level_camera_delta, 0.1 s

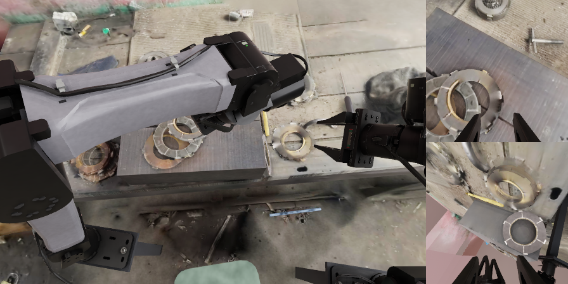R 203 470 224, -57 69 45, -14 46 -88, 46. L -34 446 283, -32 81 49, 84 -1 55, 38. Camera 597, -5 91 41, 100 5 0

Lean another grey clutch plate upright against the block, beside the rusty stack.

R506477514510501504501 L497501497502497509499
